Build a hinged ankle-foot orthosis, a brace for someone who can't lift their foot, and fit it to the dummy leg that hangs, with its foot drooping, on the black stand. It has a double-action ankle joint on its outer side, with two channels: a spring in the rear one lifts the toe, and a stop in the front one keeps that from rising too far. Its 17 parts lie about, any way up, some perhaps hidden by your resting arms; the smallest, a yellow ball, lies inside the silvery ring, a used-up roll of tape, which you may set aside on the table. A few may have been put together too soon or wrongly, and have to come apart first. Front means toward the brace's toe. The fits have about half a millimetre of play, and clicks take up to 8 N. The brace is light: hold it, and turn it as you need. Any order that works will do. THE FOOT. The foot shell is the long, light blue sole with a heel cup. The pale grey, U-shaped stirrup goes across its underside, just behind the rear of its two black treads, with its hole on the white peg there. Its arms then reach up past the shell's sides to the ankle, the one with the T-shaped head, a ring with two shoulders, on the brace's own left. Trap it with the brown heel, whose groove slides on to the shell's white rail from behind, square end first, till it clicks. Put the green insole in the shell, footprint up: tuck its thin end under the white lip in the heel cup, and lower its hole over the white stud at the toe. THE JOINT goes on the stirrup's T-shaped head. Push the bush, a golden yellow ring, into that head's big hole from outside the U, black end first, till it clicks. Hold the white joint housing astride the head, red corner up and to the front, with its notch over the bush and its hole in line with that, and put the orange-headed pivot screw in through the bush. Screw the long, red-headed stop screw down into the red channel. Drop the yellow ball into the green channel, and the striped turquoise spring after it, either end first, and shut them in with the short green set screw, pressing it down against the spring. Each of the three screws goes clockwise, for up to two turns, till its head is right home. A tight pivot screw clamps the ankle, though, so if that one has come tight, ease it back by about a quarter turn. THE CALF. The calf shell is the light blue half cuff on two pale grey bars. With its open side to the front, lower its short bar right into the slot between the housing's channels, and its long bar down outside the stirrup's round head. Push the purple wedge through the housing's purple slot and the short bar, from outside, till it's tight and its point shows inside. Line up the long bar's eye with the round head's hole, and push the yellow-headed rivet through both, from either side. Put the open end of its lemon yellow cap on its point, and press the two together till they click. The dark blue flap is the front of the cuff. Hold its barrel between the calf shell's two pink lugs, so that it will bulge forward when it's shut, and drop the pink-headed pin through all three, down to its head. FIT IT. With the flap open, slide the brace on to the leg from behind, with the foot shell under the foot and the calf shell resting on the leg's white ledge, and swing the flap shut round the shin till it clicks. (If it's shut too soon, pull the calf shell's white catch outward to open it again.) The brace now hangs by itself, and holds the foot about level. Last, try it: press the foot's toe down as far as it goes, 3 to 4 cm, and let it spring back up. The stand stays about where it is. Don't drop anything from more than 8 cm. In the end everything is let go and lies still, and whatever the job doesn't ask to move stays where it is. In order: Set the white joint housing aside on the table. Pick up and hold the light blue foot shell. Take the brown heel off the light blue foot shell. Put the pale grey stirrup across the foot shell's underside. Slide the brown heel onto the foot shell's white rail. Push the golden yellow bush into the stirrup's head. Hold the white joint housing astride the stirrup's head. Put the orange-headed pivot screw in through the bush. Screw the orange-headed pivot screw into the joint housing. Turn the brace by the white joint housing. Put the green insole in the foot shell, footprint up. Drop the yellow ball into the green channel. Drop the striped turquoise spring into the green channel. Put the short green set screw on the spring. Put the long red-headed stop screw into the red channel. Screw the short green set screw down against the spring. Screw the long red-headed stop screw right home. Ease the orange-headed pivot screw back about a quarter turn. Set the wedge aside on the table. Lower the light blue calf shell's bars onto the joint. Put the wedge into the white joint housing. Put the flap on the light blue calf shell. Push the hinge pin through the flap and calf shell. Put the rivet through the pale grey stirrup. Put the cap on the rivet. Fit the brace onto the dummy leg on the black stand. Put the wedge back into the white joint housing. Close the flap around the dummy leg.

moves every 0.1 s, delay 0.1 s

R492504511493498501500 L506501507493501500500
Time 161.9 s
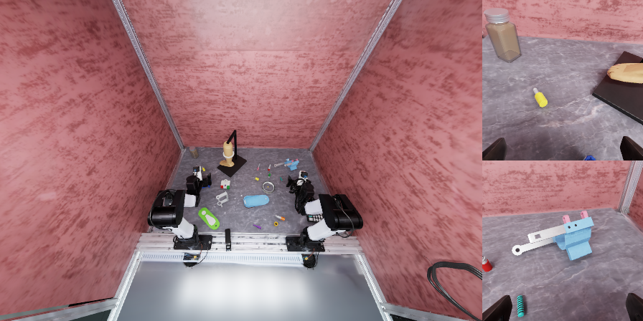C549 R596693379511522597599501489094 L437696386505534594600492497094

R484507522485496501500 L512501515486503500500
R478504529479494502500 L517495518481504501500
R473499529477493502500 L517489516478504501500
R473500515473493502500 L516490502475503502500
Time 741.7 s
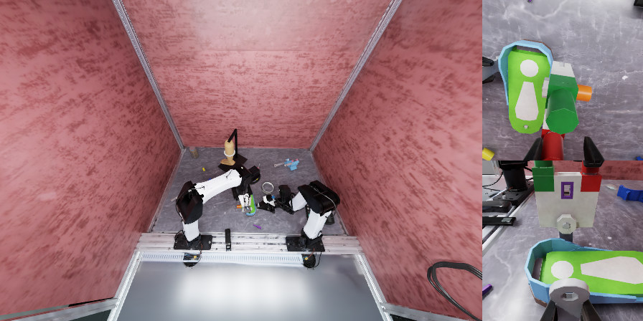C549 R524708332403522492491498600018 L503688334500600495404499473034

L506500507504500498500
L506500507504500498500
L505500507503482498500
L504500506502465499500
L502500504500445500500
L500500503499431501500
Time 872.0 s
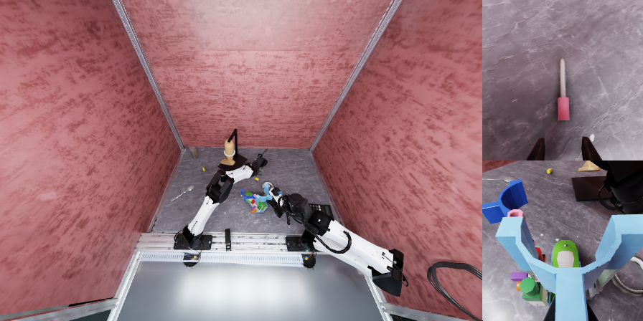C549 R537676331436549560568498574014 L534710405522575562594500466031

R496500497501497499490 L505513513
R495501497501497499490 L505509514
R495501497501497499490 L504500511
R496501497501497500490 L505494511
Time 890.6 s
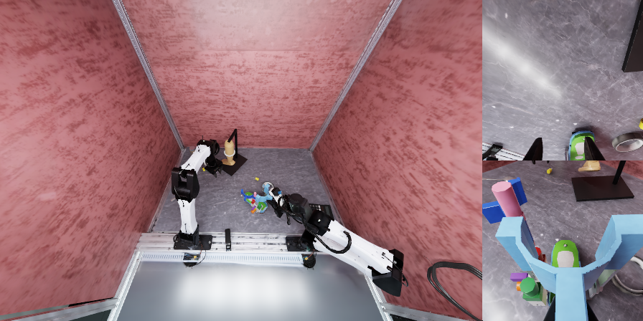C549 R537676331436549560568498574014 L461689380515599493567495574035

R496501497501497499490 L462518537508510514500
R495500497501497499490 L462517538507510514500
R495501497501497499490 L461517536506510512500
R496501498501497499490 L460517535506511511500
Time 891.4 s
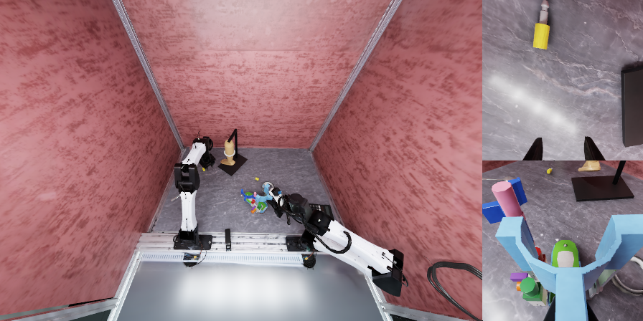C549 R537676331436549560568498574014 L442699401499600506578497562035

R495500497501497500490 L469515520501511506500
R495501497500497499490 L474512516501510505500
R496501498500497499490 L478510513501508504500
R496500498501497500490 L480510510500507503500
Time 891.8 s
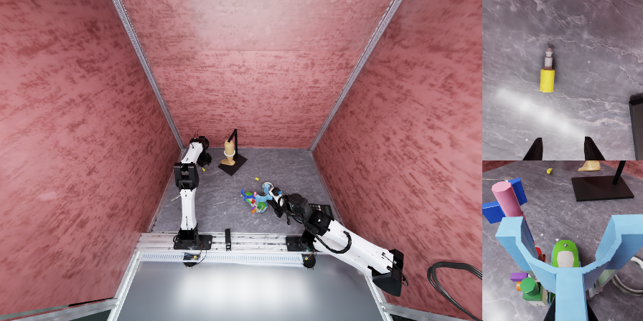C549 R537676331436549560568498574014 L435702406497600507583498556035

R495500497501497500490 L482509508500506503500
R495501497500496499490 L484509508500505503500
R495500497501497499490 L485509506500505503500
R495501497501497499490 L486508507500504502500
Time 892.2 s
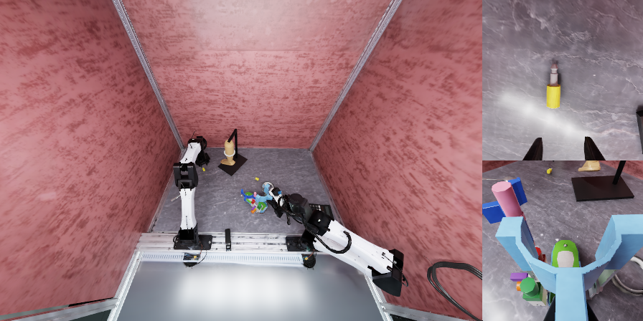C549 R537676331436549560568498574014 L432704408497600508585498553035

R495501497501497499490 L486508507500504502500
R495501497500497499490 L487508506500504502500
R496501497501497499490 L490507504499503502500
R495500497501497500490 L492506502499502502500
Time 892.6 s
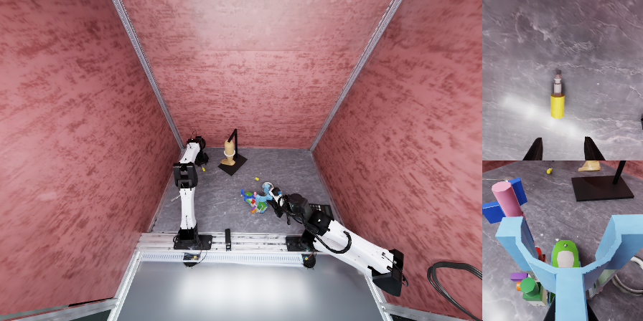C549 R537676331436549560568498574014 L430705410497600508586498551035

R495500498501497500490 L493505502
R495501497501497499490 L493505501
R495500497501497499490 L493505501
R496500498501497499490 L494505500
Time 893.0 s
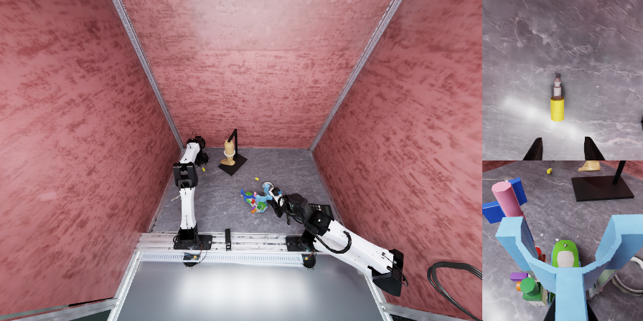C549 R537676331436549560568498574014 L430705410497600509586498550035

R496501498501497499490 L495503499
R495500497501497500490 L497501500
R495501497500497499490
R495501497500497499490
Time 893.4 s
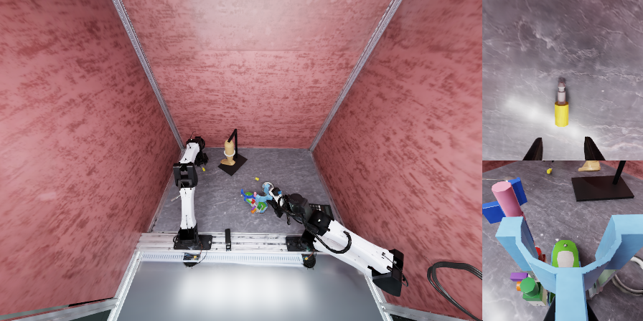C549 R537676331436549560568498574014 L429706411496600508587499550035

R495500497501497500490
R496500497501497500490
R496501497500497499490
R495501497500497499490 L500508499
R495500497501497500490 L500515499
R495501497501497499490 L500520499
R495501497500497499490 L500520499
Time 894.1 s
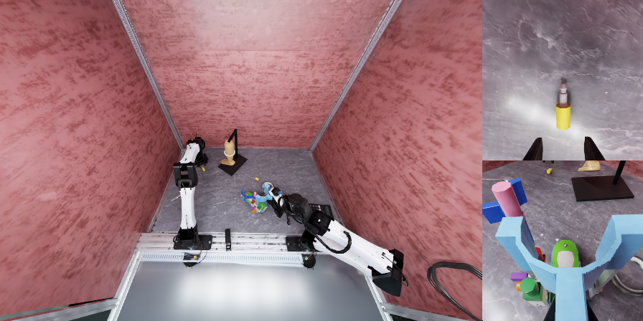C549 R537676331436549560568498574014 L428709409496600506587501550035

R496501498501497499490 L499513502
R495500497501497500490 L499510504
R495501497500497499490 L499509504
R495501497500497499490 L499510502
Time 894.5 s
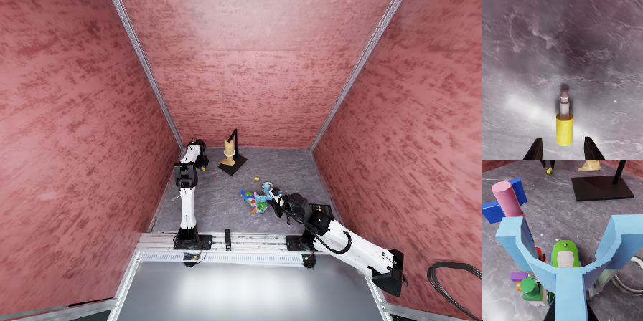C549 R537676331436549560568498574014 L428712410496600507587500550035

R496500498501497499490 L499512501
R496500498501497500490 L499513500
R495500497501497500490 L499512501
R495500497501497499490 L499511500
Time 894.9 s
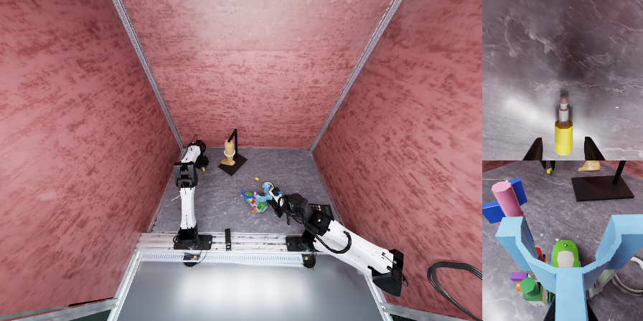C549 R537676331436549560568498574014 L428715410496600507587500550035

R495501497500497499490 L500508500
R495500498501497499490 L500507499
R495500497501497499490 L500507498
R496501497501497500490 L500506498
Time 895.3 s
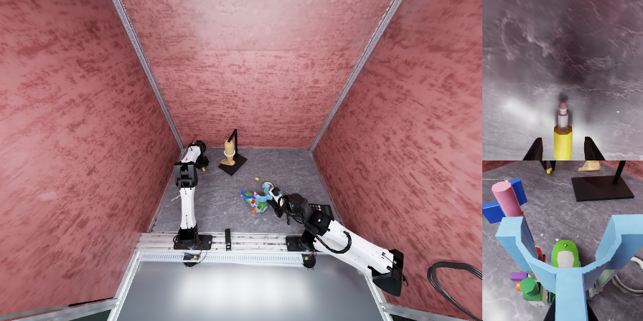C549 R537676331436549560568498574014 L428715411496600508587500550035

R496501497500497500490 L500506498
R496501497500497499490 L500504498
R495500497501497499490 L500503499
R495501497501496499490
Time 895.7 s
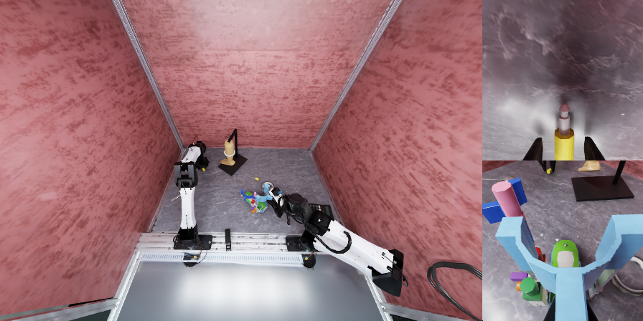C549 R537676331436549560568498574014 L428717410496600507587500550035

R495500497501497499490
R495500497500497500490 L500498501
R495501497501497499490
R495501497501497499490
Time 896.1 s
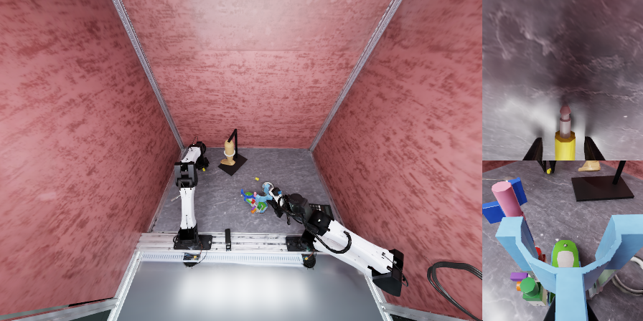C549 R537676331436549560568498574014 L428717410496600507587500550035

R496501498500497499490
R496500498501497500490
R495500497501497500490
R495500497501496499490
R495501497500497499490
R495501497501497499490 L500498501
R495500497501496500490 L500498501
R496501497501497499490
R495501497500497499490
R495501497500496499490
R496501497501497499490
R495500497501497500490
R495500497501497500490 L500498501501501500465
R496500498500497499490 L500498501501501500465
R495501497501497499490 L500499500500501500486
R495501497501497499490 L501499500500500500487
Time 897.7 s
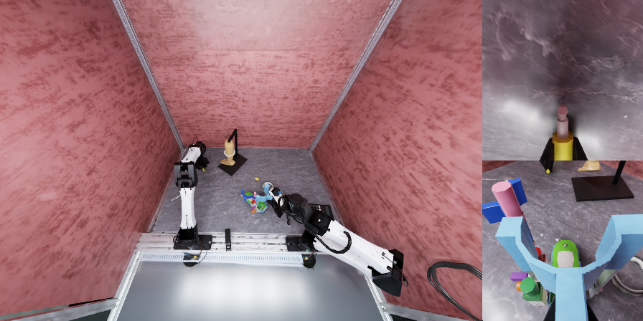C549 R537676331436549560568498574014 L428717410496600507587500549014

R495501497501497499490 L501499500500500500487
R496500497501497500490
R496500498501497499490
R495501497500497499490
R495501497501497499490
R495501497501497499490
R496500498501497500490
R496500498501497500490
R495500497501497499490
R495500497501496499490
R495501497501497499490 L503487497500501498490
R495501497501497499490 L505475494499502497490
R495501497500497499490 L515471484498505492490
R496500498500497500490 L524470474497508488490
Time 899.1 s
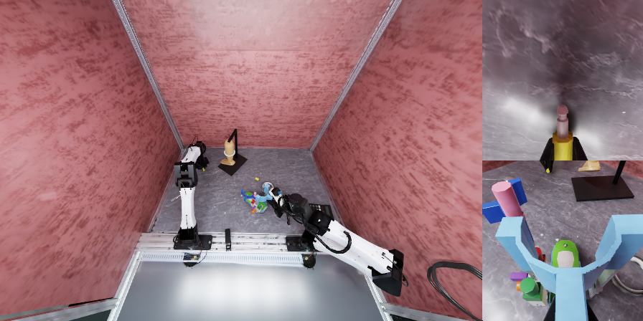C549 R537676331436549560568498574014 L429715410497600507587499548014

R495501497501497499490 L528475467495509486490
R495501497501497499490 L532478463494509483490
R495501497500497499490 L535481463494508479490
R496501497500497499490 L530486468494507482490
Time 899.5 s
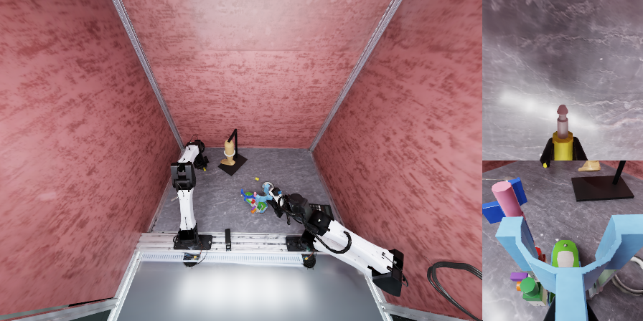C549 R537676331436549560568498574014 L435707401511599504590489543014

R495500497501497500490 L534485469494505480490
R495500497501497499490 L538483470493504479490
R495500497501497499490 L535485471493503480490
R496501497500497499490 L537485468491502480490
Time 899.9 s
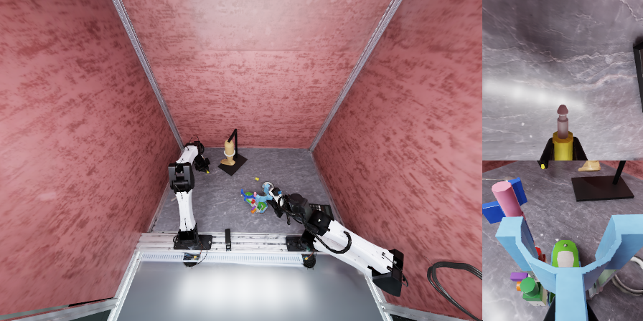C549 R537676331436549560568498574014 L443704394527596499588476541014

R496501498500497499490 L541486463489502480490
R496500498501497499490 L539488463489501481490
R495500497501497499490 L541487461487501481490
R495500497501496499490 L541487460487501481490
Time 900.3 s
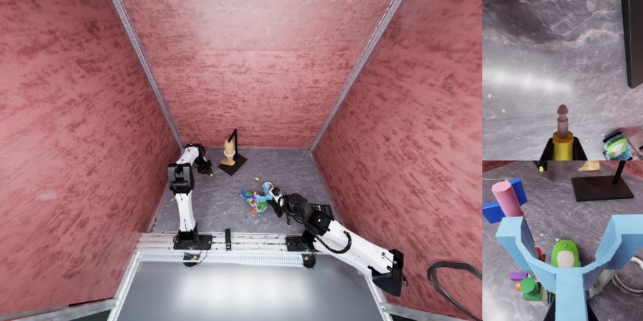C549 R537676331436549560568498574014 L452701386541591491584466542014

R495500497500497500490 L540487461486500482490
R495501497500497499490 L541487458485501481490
R495500497501496500490 L541486457485501481490
R495500497501497500490 L540485457484500481490
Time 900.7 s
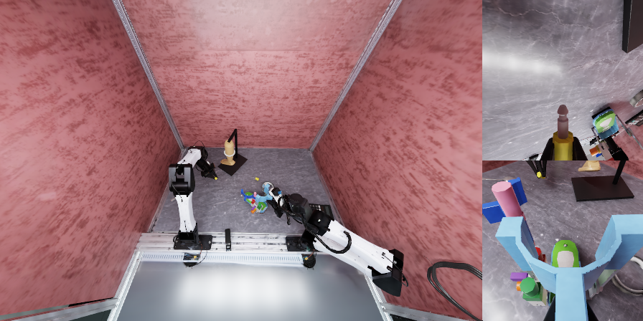C549 R537676331436549560568498574014 L461700376553583481580460545014

R495501497501497499490 L540484456485501481490
R495500497501496499490 L541483457485502480490
R496501498500497499490 L540483457486502480490
R495501497500497499490 L542483458488504479490
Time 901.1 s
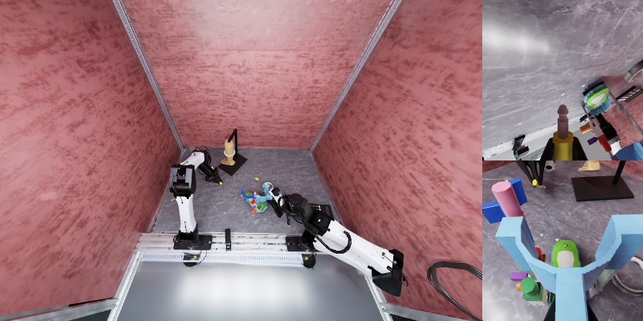C549 R537676331436549560568498574014 L472698366563572470575454548014

R495500497501496500490 L543482458489504478490
R495501497501497499490 L539482463491504479490
R495501497500497499490 L540483467495506477490
R495501497500496499490 L541484470499507474490
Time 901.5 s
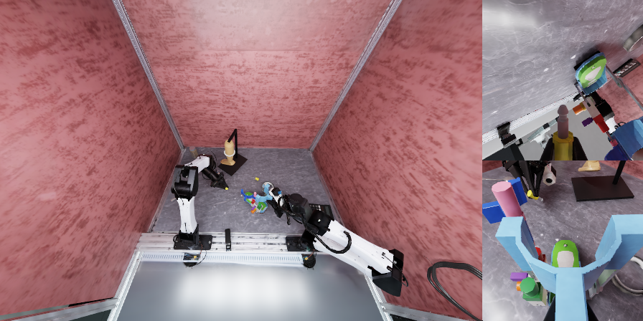C549 R537676331436549560568498574014 L482697355571559461570446546014

R495500497501497500490 L541486475504508473490
R495500497501497500490 L540487481508508473490
R495501497500497499490 L536487489512507473490
R495501497500497499490 L533488493513507473490
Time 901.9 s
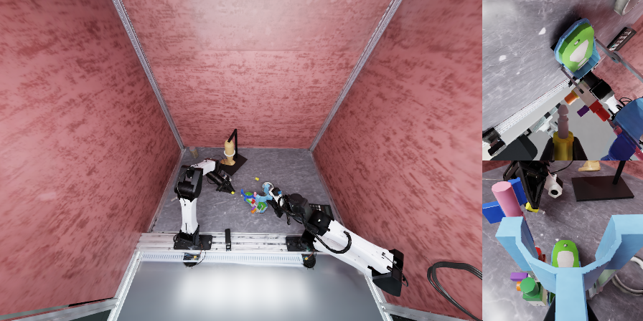C549 R537676331436549560568498574014 L493695349577547456562429534014

R495500497501497500490 L530491496514507475490
R496500498501497499490 L528493498515507476490
R496500498501497499490 L527496500515506477490
R495501497500497499490 L526499502515506477490
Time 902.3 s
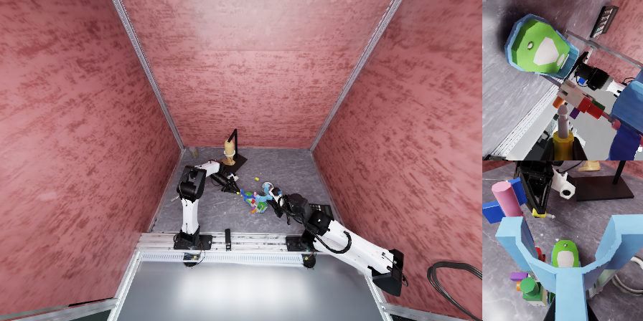C549 R537676331436549560568498574014 L501693348581539457549414513014

R495501497500497499490 L525501503515506478490
R495501497501497499490 L525502503515507478490
R495500497501497500490 L528503502516507478490
R495500497501497500490 L531503501516506478490
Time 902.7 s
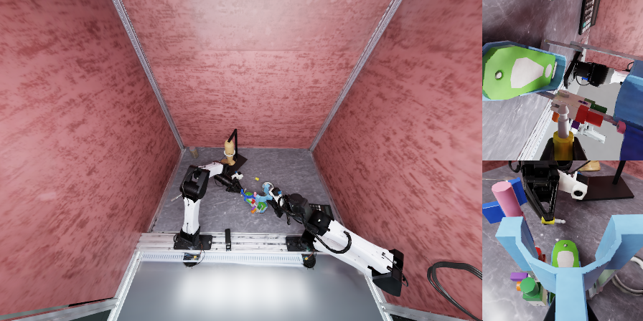C549 R537676331436549560568498574014 L507694349583534456534406493014

R496501498500497499490 L525501501511504482490
R496501498500497499490 L522504497505502486490
R495500497501497500490 L518507494501501490490
R495501497501496499490 L517509491498500492490
